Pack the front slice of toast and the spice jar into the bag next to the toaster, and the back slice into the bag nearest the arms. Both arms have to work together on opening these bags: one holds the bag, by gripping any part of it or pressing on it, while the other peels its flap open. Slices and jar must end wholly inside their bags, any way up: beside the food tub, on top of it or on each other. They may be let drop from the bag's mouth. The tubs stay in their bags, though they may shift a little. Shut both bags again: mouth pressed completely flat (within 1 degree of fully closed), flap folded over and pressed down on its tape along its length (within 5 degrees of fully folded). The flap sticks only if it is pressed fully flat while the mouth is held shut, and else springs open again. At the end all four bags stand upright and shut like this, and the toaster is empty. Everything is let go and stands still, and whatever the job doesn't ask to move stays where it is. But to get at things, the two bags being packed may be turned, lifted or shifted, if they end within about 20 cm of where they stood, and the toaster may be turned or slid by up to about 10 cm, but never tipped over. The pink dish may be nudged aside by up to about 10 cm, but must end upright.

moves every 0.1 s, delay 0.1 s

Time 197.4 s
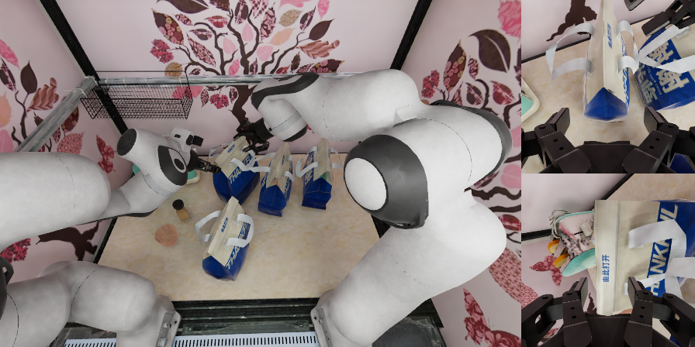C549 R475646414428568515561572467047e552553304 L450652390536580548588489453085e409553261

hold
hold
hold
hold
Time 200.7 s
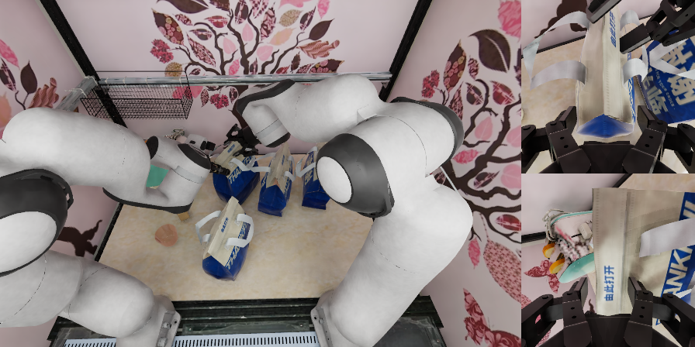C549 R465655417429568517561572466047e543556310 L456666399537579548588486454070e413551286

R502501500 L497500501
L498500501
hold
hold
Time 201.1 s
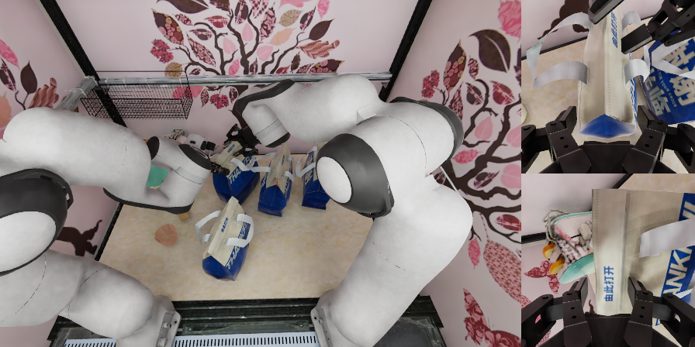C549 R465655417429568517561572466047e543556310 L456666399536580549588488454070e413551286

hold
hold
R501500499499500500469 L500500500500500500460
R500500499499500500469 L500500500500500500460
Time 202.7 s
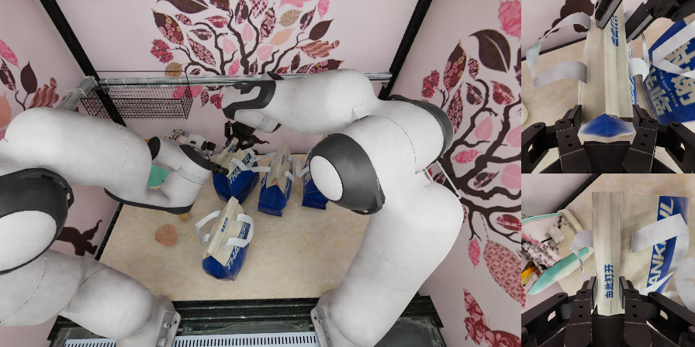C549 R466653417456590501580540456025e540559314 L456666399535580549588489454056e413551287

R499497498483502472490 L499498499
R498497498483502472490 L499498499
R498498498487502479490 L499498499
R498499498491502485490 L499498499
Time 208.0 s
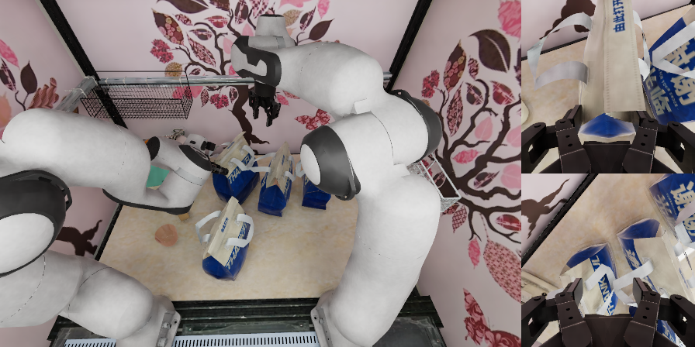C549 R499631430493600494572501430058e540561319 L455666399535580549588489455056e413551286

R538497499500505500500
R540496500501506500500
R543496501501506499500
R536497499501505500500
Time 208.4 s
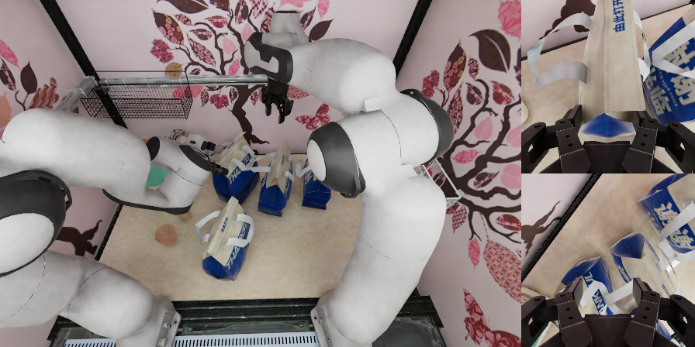C549 R510629433494600496567501426058e543560319 L455666399535580549588489455056e413551286

R531497498501504500500
R526498497500503500500
R523499497500503500500
R521500497
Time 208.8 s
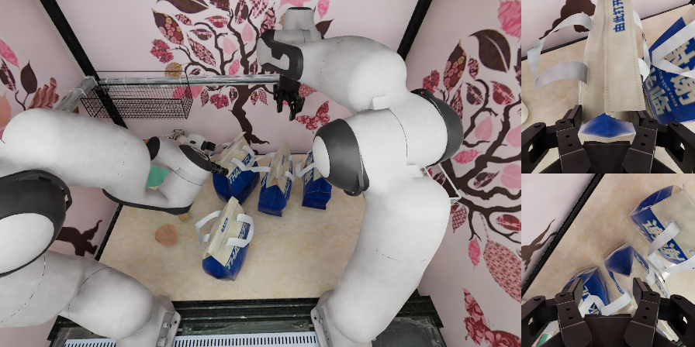C549 R520628435496600497564500423058e546559319 L455666399535580549588489455056e413551286

R518500496500502501500
R515500495
R513499495500501501500
R511499495
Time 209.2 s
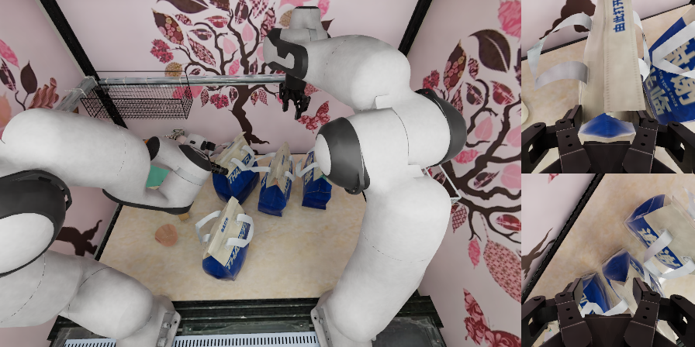C549 R525628436497600498561500421058e547559319 L455666399535580549588489455056e413551286

R511499495500501501500
R511499495
R510499495
R507500494
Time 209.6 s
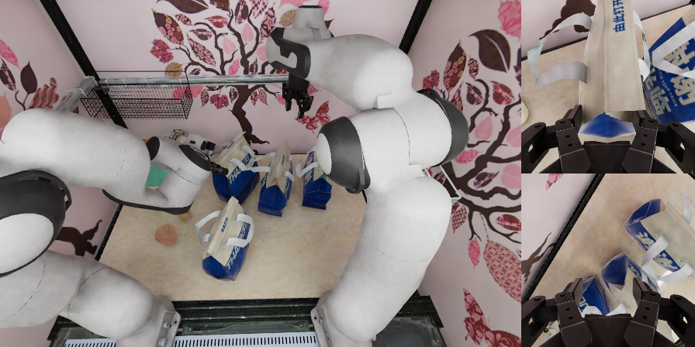C549 R528628437497600498560500420058e547559319 L455666399535580549588489455056e413551286

R504500494
R503500494
R502500493
R502500493
R502500493
R502500493
R502500493
R502500494
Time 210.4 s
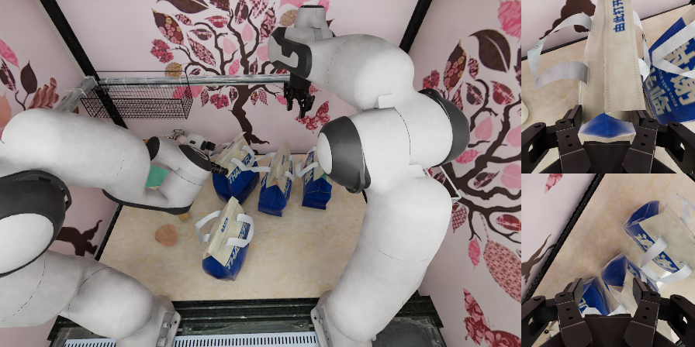C549 R529627437497600498560500420058e548559319 L455666399535580549588489455056e413551286

R502500494
R501501496
R500501498
R499502499
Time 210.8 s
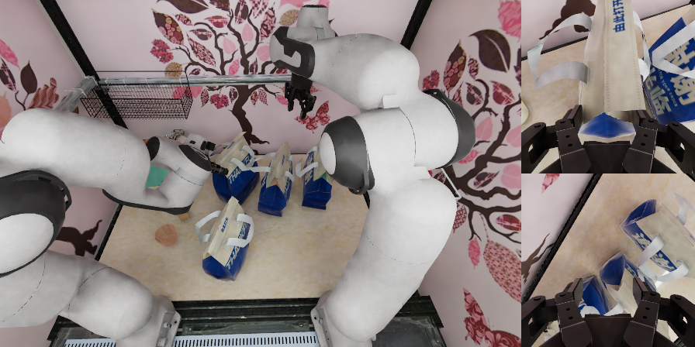C549 R529627435496600498559500420058e548558318 L455666399535580549588489455056e413551286

R499502500
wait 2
L500500500500500500529
L500501500500500500529
L500501500500500500529
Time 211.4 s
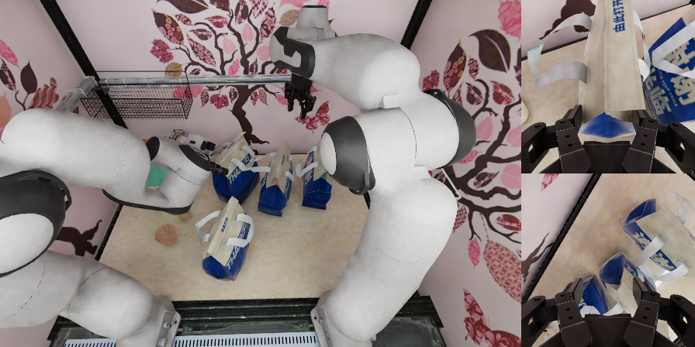C549 R529627435496600497560500420058e548558318 L455666399535580549588489455060e413551286

L500501500499500500521
L500502500499500500512
L500502500
L500503499
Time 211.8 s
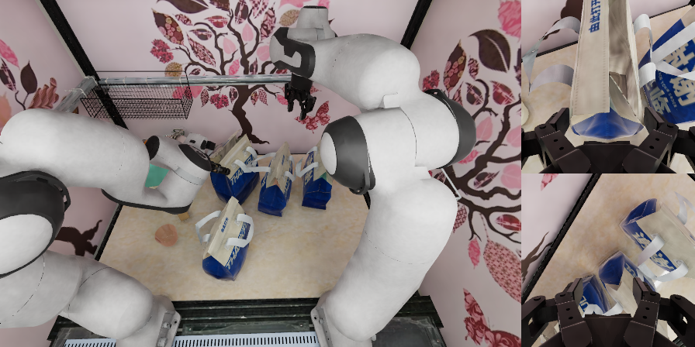C549 R529628435496600497560500420058e548558318 L456665399535580549588489454085e413551286

L500503499
L499503499
L499503499
L499503499
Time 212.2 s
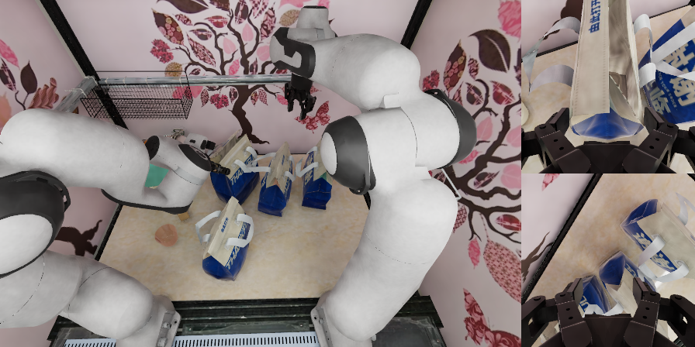C549 R529628435496600498560501420058e548558318 L456665399535580549588489454085e413551285

L499503499
L499503499
L492484489498505503500
L485465479496510507500
L481443476495513509500e490505419
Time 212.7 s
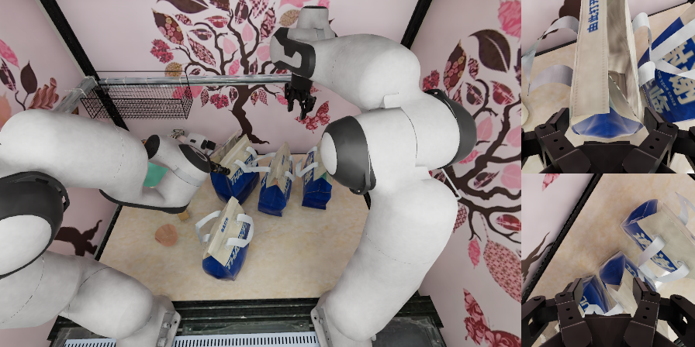C549 R529628435496600498560501420058e549558318 L456664399536581546586490451085e412551280

L478426475495514511500e495509410
L470425474495514513500
L466432476496513513500
L462454479497512511500
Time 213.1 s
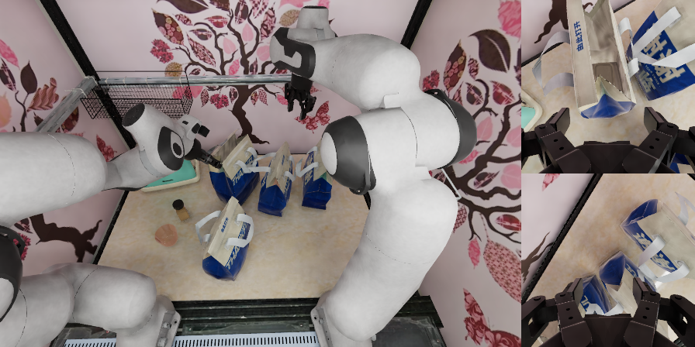C549 R529628435496600498560501420058e549558318 L448644391533588534578495438085e410553263

L460472484497511510500
L461486488497511508500
L460493490497512507500
L459495491497513507500
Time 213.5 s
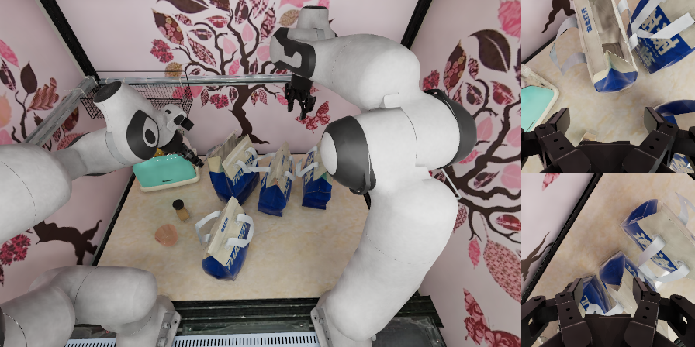C549 R529628435496600498560501420058e549558318 L438638385528592528574499432085e410556252

L457494491497513507500
L469493495499511505500
L469496496499512505500
L467501494498513506500
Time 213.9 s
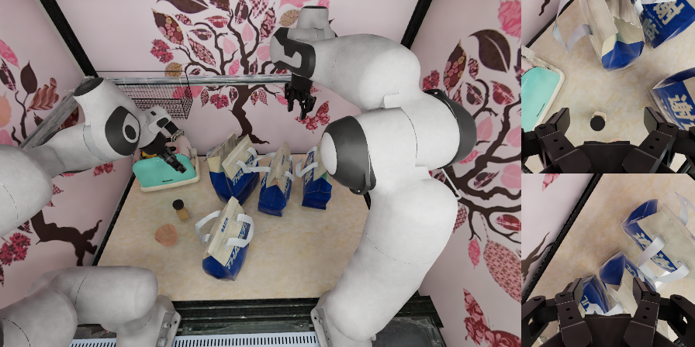C549 R529628435496600498560501420058e549558318 L424638380523595521566500425085e410557250

L469503495498513506500
L471514497498514507500
L474524498497515508500
L482524500497513507500
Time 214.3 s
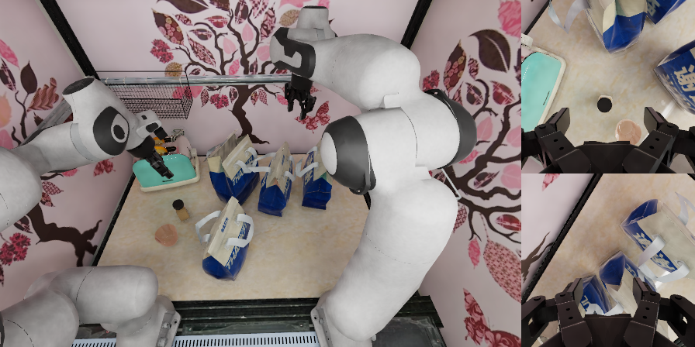C549 R529628435496600498560501420058e549558318 L415642377518597515558502419085e410557250

L489533503497513506500
L494539506497513506500
L496545509498514506500
L499550511498514507500
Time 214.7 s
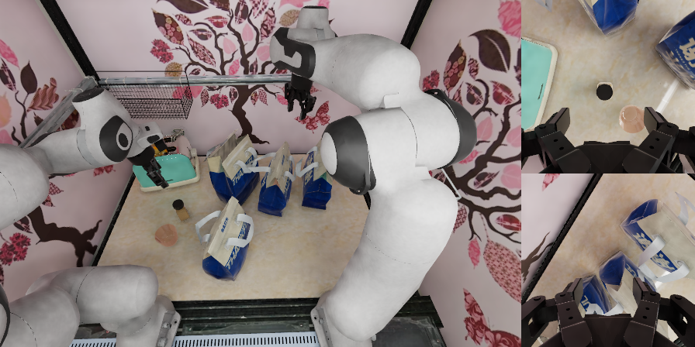C549 R529628435496600498560501420058e549558318 L411652374513599508550501413085e410555255

L501552512498514507500
L503551512498514507500
L503539513499512505500
L503534513499510504500
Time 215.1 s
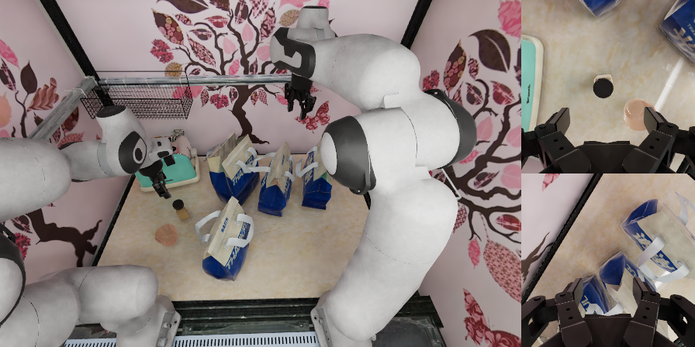C549 R529628435496600498560501420058e549558318 L411666373506600503541500409085e410553263

L503529513500509503500
L503526513501509503500
L504523512501508502500
L504520512501508502500
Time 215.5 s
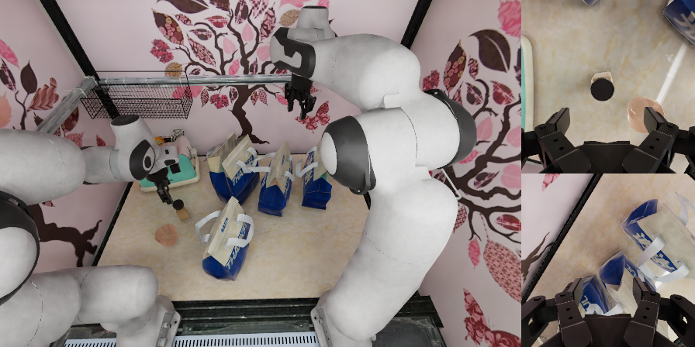C549 R529628435496600498560501420058e549558318 L411673374502600500536500407085e410551270

L503517512501507501500
L503515512501506501500
L503514512501506501500
L503514512501506501500
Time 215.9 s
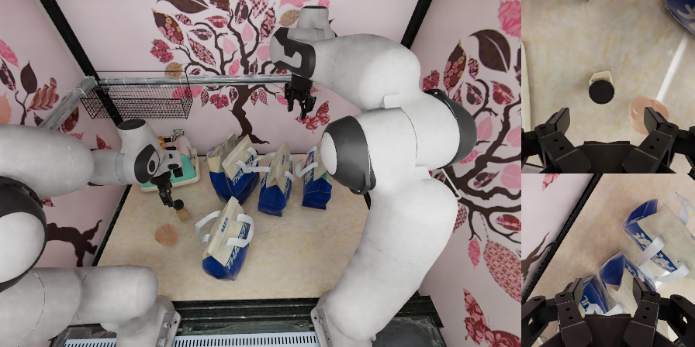C549 R529628435496600498560501420058e549558318 L411677374500600499533499406085e410551274

L503514512501506501500
L503511512502505500500
L503508512502504500500
L503506512502504499500
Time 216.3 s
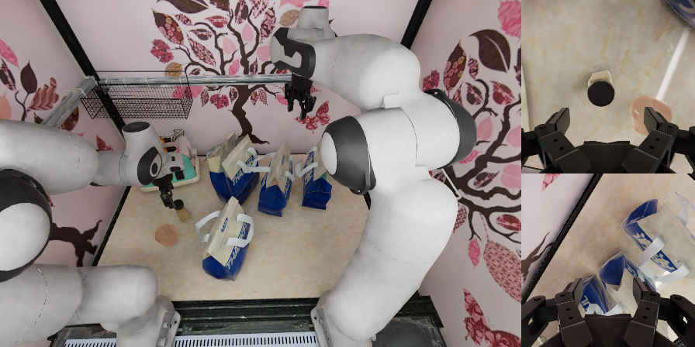C549 R529628435496600498560501420058e549558318 L411680374499600498531499405085e410551277

L503504511502504499500
L503504511502503499500
L503503511502503499500
L503503511502503499500
L503503512502503499500
L503503511502503499500
L503503511502503499500
L503503511502503499500
L503503511502503499500
L503503511502503499500
L502503510502503499500
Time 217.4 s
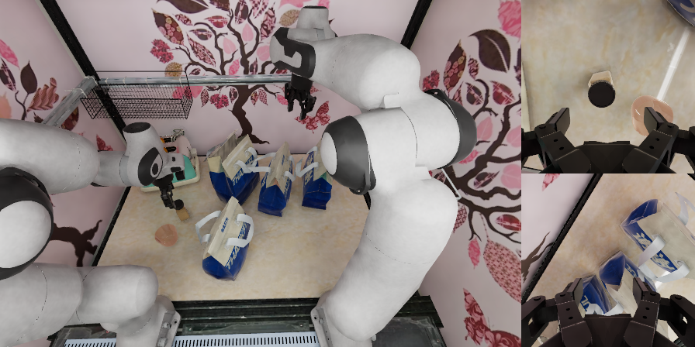C549 R529628435496600498560501420058e549558318 L411680375499600499530499404085e410551278

L501503508
L501502506
L501500505
L501499505
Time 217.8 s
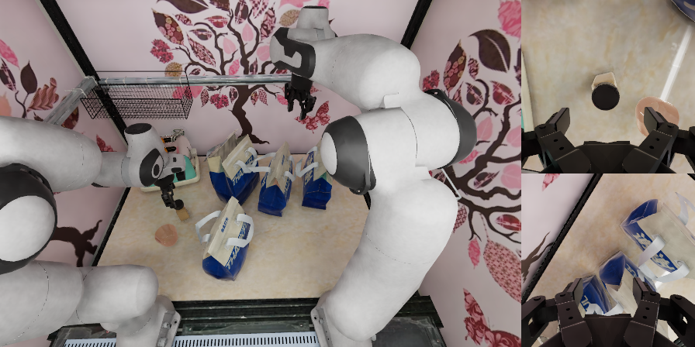C549 R529628435496600498560501420058e549558318 L411681376499600500528500404085e410551279

L501498504
L501499504
L502499504
L502499504
L502499504
L501499504
L501499504
L501499503
L501499502
L502499502
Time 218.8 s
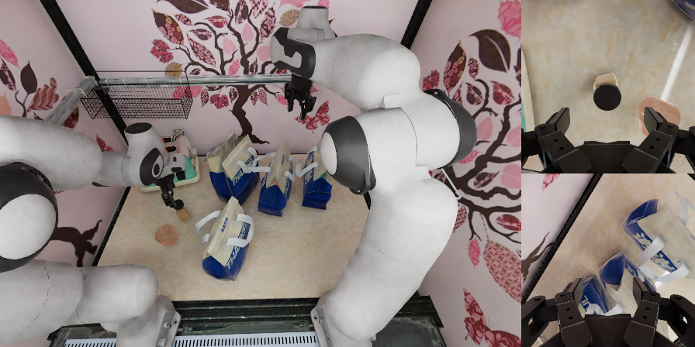C549 R529628435496600498560501420058e549558318 L411681376499600500528500404085e410551280

L502499502
L503511502500500499481
L503520501500500499481
L503526500500500499485
L503528499500499499494
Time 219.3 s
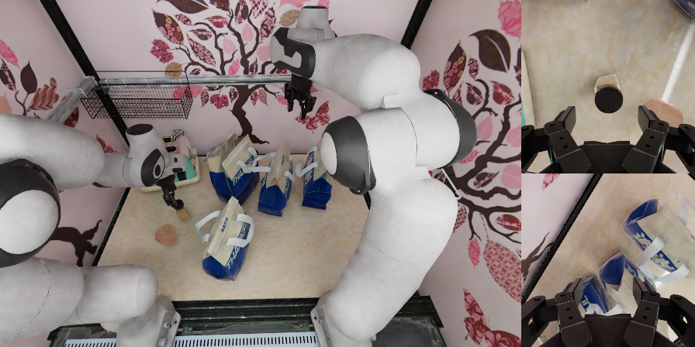C549 R529628435496600498561501420058e548558318 L412684377499600501527501404065e410551283

L502525498
L501520499
L501515499
L501512499
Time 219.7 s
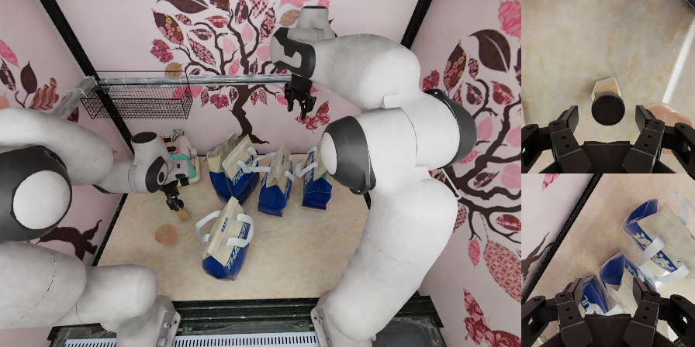C549 R529628435496600498561501420058e548558318 L412691377500600500527500404066e410551289

L501510499
L500510498
L500511498
L500510498
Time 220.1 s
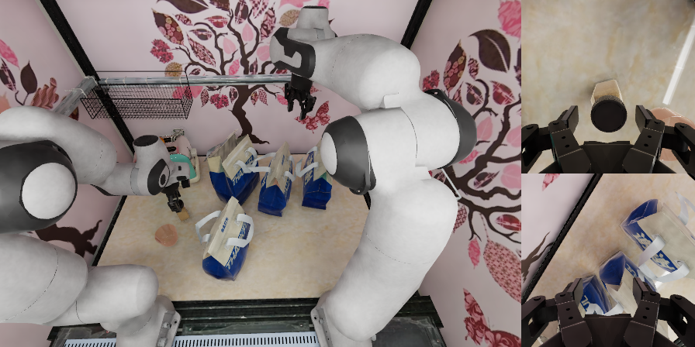C549 R529628435496600498561501420058e548558318 L412694377500600500527500404066e409552292

L500507498
L500504498
L500502498
L499500499
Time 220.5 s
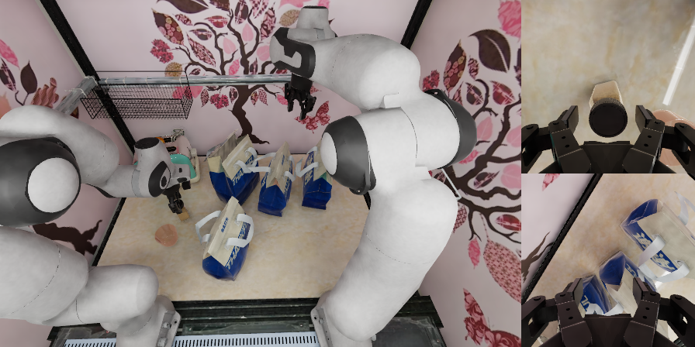C549 R529628435496600498561501420058e548558318 L412695377500600500527500404066e409552294

hold
L499500499500499501460
L500500499500499501460
L500500498500499501460
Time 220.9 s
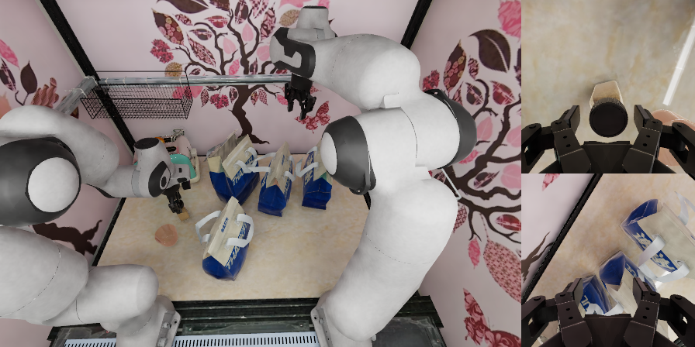C549 R529628435496600498561501420058e548558318 L412695377500600500527500404053e409552294

L500500499500499501460
L499500499500499501460
L499501498500499501461
L499501498500499501461
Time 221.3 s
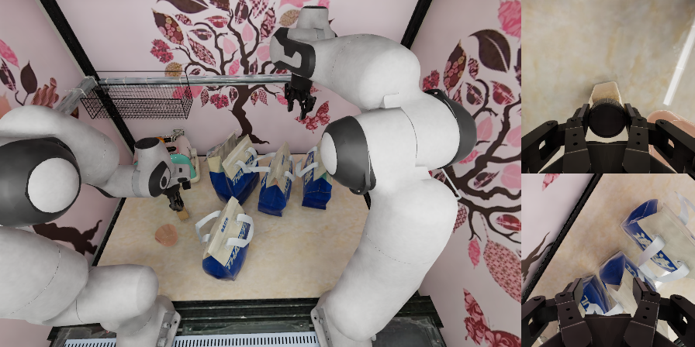C549 R529628435496600498561501420058e548558318 L412695377500600500527500404039e409552294

L499501498500499501461
L499501498
L499501498
L499501498
L499501498
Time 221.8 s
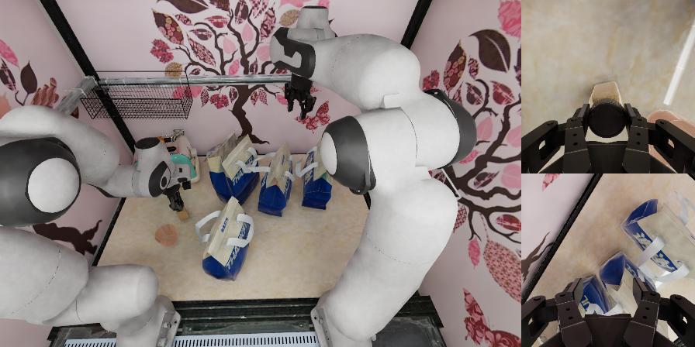C549 R529628435496600498561501420058e548558318 L412695377500600501527501404039e409552294

L499501498
L499501498
L499501498
L499501498
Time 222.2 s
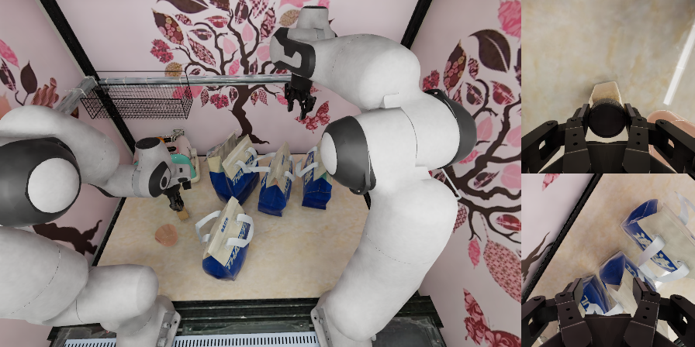C549 R529628435496600498560501420058e549558318 L412695377500600501527501404039e409552294

L499487498
L499474498
L499450498
L500427499
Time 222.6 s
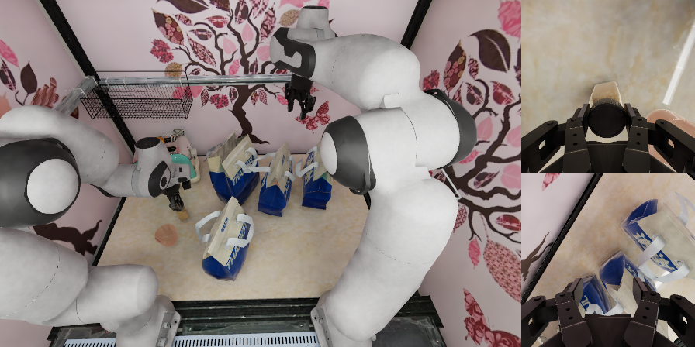C549 R529628435496600498560501420058e549558318 L412693376499600500528500404039e410552289

L501410501
L502425501
L503424499
L504424496
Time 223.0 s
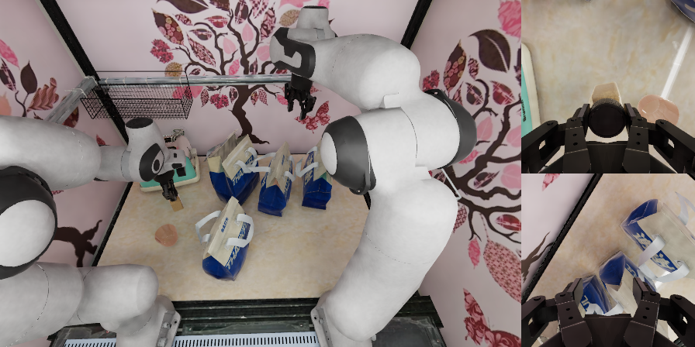C549 R529628435496600498560501420058e548558318 L411675377497600500528501404039e411551276

L505417496499500497490
L506409498500501496490
L507429499500501496490
L508429498500502496490
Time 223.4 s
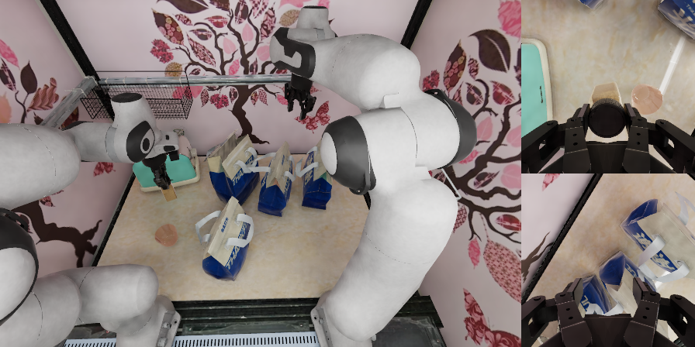C549 R529628435496600498560501420058e548558318 L410652377496600501529502404039e412553264

L508428497499502495490
L509419497499502495490
L517420503499500495490
L525424508500499495490
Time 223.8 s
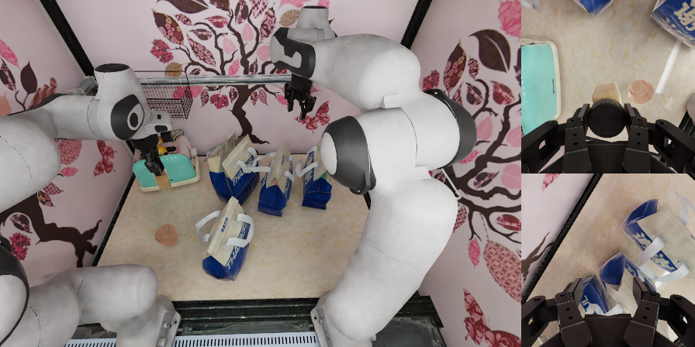C549 R529628435496600498560501420058e548558318 L410634378496600501530502405039e412554259

L537444514499495495490
L546462519499492496490
L552476522498490496490
L554484525497490496490
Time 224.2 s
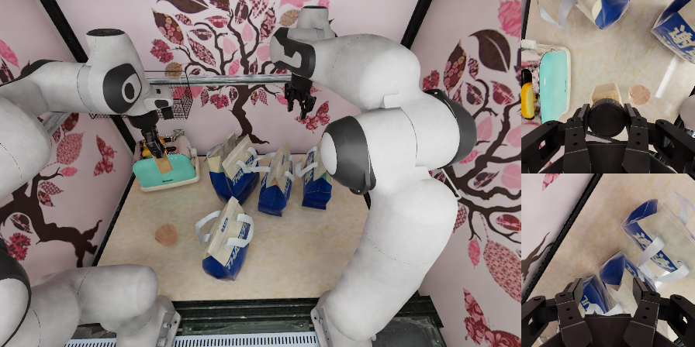C549 R529628435496600498560501420058e548558318 L418622383496600504538505408039e413553261

L554487526496490495490
L553486527497490495490
L543486521497492495490
L543484521497492495490
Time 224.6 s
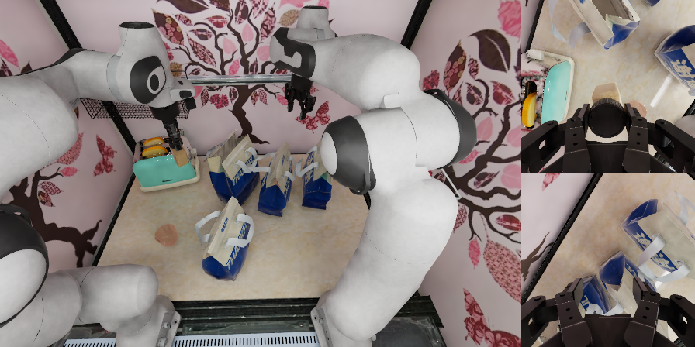C549 R529628435496600498560501420058e548558318 L429622389495600503547504412039e414552269

L545484521498491495490
L550483523498490495490
L543484518498493496490
L544484519497492496490
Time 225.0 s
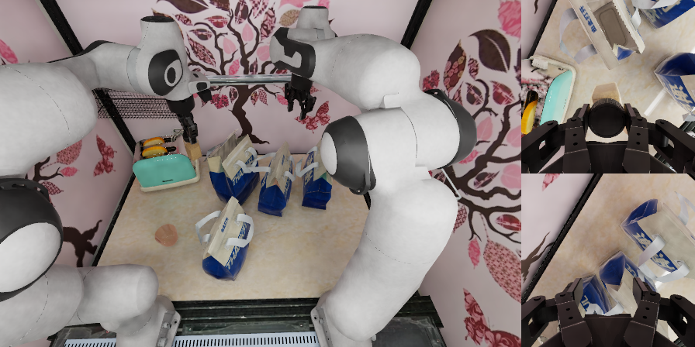C549 R529628435496600498560501420058e548558318 L441621397497600503557504418039e415551279

L545484520497491497490
L547483522497491497490
L541484519497493498490
L537484517497494498490
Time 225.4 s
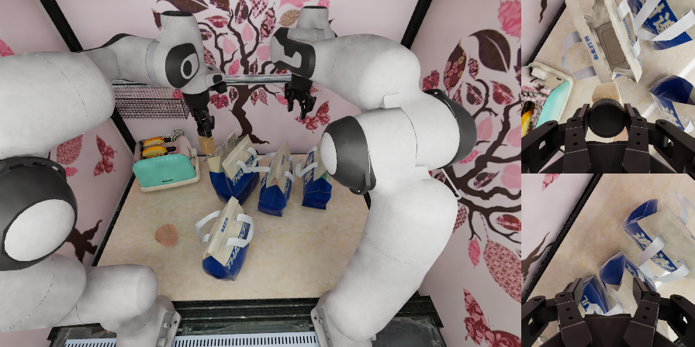C549 R529628435496600498560501420058e548558318 L452620404499600502565503424039e415551288

L532485514497495499490
L529484512498495499490
L526484510498496499490
L524485507498497499490
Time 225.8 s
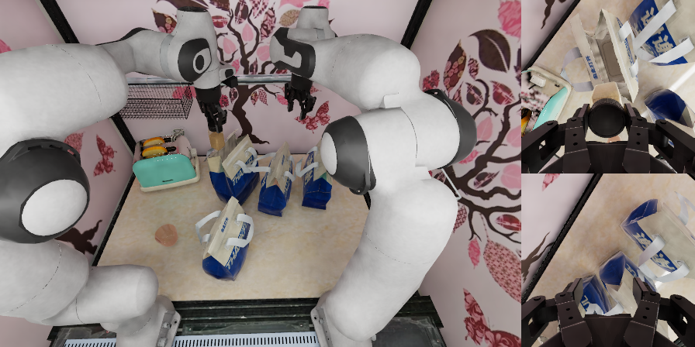C549 R529628435496600498560501420058e548558318 L457620408499600502569502428039e415552294

L521485505
L519485503498499500490
L517485502
L517486502498499500490
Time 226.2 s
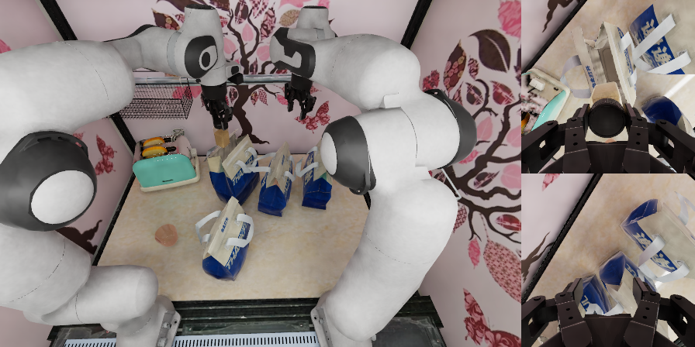C549 R529628435496600498560501420058e548558318 L462620411499600502572502431039e415553299

L517486501
L515486500
L513486498
L510486497
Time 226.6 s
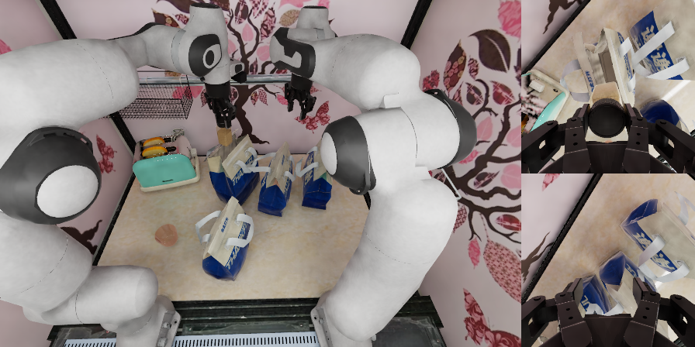C549 R529628435496600498560501420058e548558318 L464620412499600502573502432039e416554301

L509486496
L508486495
L508487495
L508487495
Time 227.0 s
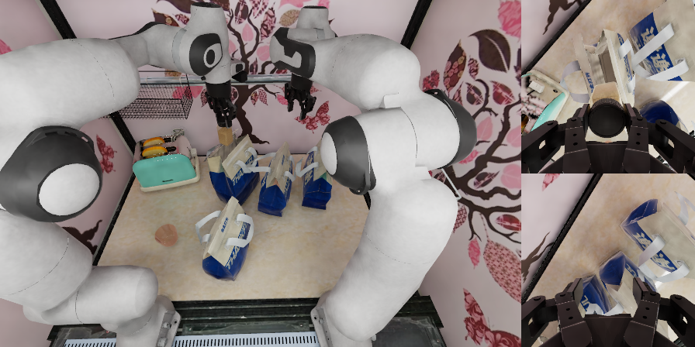C549 R529628435496600498560501420058e548558318 L464620413499600501574502432039e416554302

L508487495
L508487495
L508487495
L508488496
L505492498
L502496499
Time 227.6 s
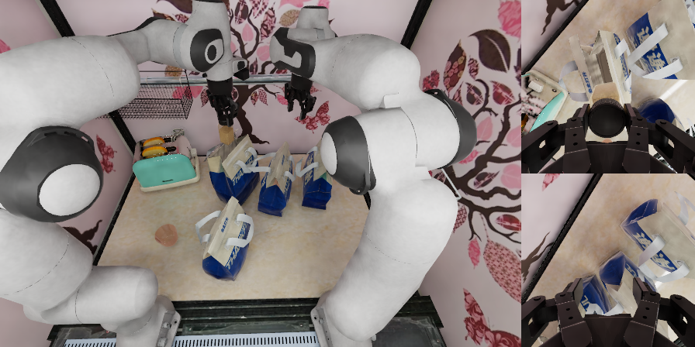C549 R529628435496600498560501420058e548558318 L466617412499600501573501431039e416554302

hold
hold
hold
hold
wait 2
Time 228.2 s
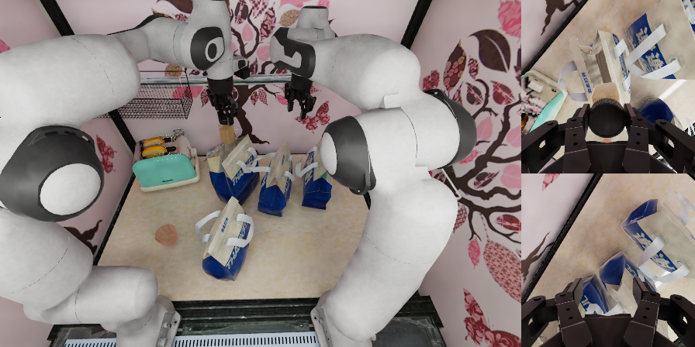C549 R529628435496600498560501420058e548558318 L466616412499600500573501431039e416554303

hold
L505509504500498499490
L508518509
L510526514500496499490
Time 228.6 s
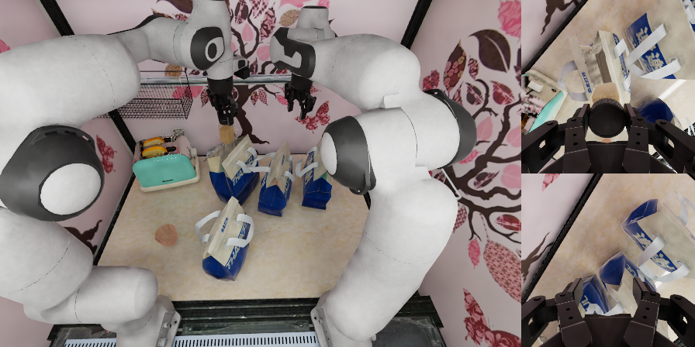C549 R529628435496600498560501420058e548558318 L466617412499600499573500432039e416555304

L512531519501496499490
L503527520501497500490
L495520520
L486511519
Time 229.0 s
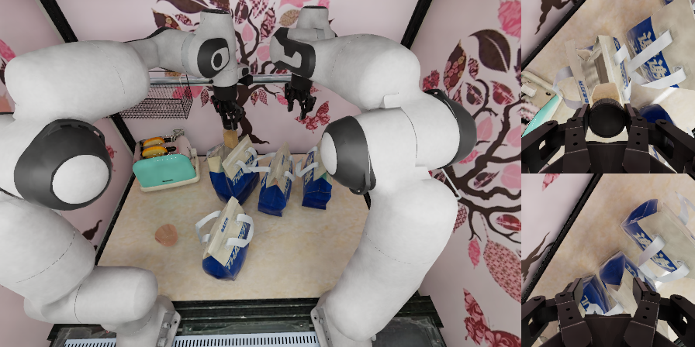C549 R529628435496600498560501420058e548558318 L468626415499600497575499434039e416556308

L482505518503499500490
L486510514503500499490
L491516510503501499490
L497526506503502499490
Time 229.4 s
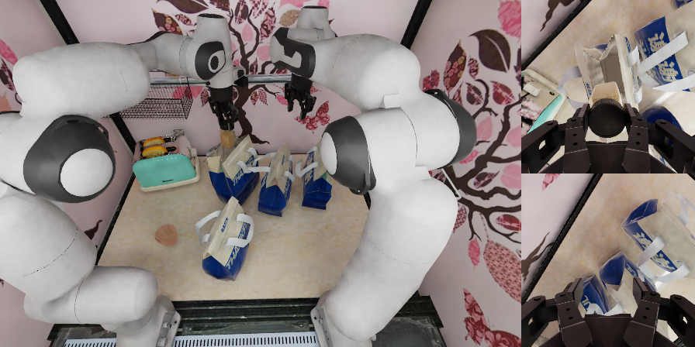C549 R529628435496600498560501420058e548558318 L464628419499600498577499436039e416557310

L499532502503502500490
L499531500502502500490
L499527499502502500490
L500521499503502500490
